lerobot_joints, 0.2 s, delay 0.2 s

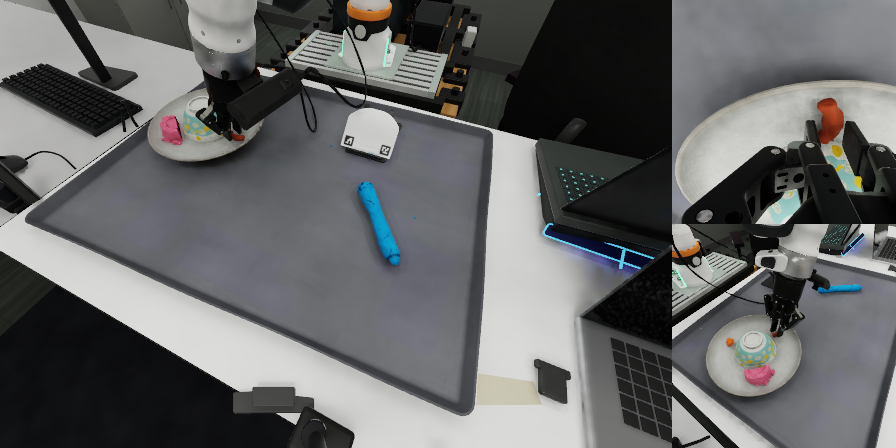R joints -43 28 41 -119 -50 125 132, 549 -96 55, -8 -34 -94, 98 -21 -1, 26. Camera 900 303 421, -51 -22 -83, -42 91 2
{"j1.pos": -42.6, "j2.pos": 28.0, "j3.pos": 41.4, "j4.pos": -119.4, "j5.pos": -50.1, "j6.pos": 124.9, "j7.pos": 132.4, "grip.pos": 29}

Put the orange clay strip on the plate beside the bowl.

{"j1.pos": -44.1, "j2.pos": 22.9, "j3.pos": 44.2, "j4.pos": -119.1, "j5.pos": -43.2, "j6.pos": 122.4, "j7.pos": 129.8, "grip.pos": 74}
